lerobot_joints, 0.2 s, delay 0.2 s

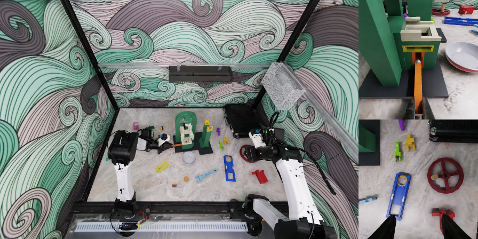R joints -10 59 59 -63 -8 -16, 236 -321 190, 47 6 -88, 13 -99 0, 60. L joints -7 122 54 13 66 52, 371 107 24, 13 -93 -33, -99 -14 0, 10. Camera -126 57 887, 64 0 -76, 0 -100 0
{"right_j1.pos": -9.9, "right_j2.pos": 58.9, "right_j3.pos": 58.8, "right_j4.pos": -63.4, "right_j5.pos": -8.3, "right_j6.pos": -15.7, "right_grip.pos": 65, "left_j1.pos": -6.8, "left_j2.pos": 122.0, "left_j3.pos": 54.1, "left_j4.pos": 13.4, "left_j5.pos": 66.0, "left_j6.pos": 51.8, "left_grip.pos": 11}

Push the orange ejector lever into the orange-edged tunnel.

{"right_j1.pos": -9.9, "right_j2.pos": 58.9, "right_j3.pos": 58.8, "right_j4.pos": -63.4, "right_j5.pos": -8.3, "right_j6.pos": -15.7, "right_grip.pos": 65, "left_j1.pos": -9.9, "left_j2.pos": 123.2, "left_j3.pos": 53.9, "left_j4.pos": 20.5, "left_j5.pos": 64.0, "left_j6.pos": 45.5, "left_grip.pos": 7}
